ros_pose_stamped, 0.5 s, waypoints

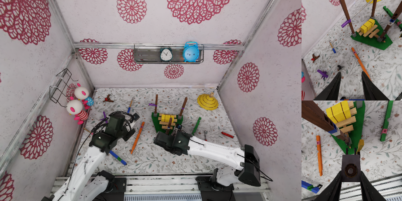R 188 -46 146, 44 -3 -90, -38 -91 -16, 39. L 265 179 213, 62 -34 -71, -69 -67 -28, 48. Camera -93 83 909, 62 -3 -79, -2 -100 2
right_pose: {position: {x: 0.1884, y: -0.0457, z: 0.1465}, orientation: {x: -0.952, y: 0.207, z: -0.222, w: 0.034}}
right_gripper: {position: 0.0386}
left_pose: {position: {x: 0.2648, y: 0.1791, z: 0.2133}, orientation: {x: 0.831, y: -0.406, z: 0.381, w: 0.016}}
left_gripper: {position: 0.0477}

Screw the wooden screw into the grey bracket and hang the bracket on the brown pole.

right_pose: {position: {x: 0.2067, y: -0.0361, z: 0.1211}, orientation: {x: -0.921, y: 0.060, z: -0.384, w: -0.012}}
right_gripper: {position: 0.0000}
left_pose: {position: {x: 0.2477, y: 0.2589, z: 0.2033}, orientation: {x: 0.958, y: -0.111, z: 0.265, w: 0.018}}
left_gripper: {position: 0.0481}
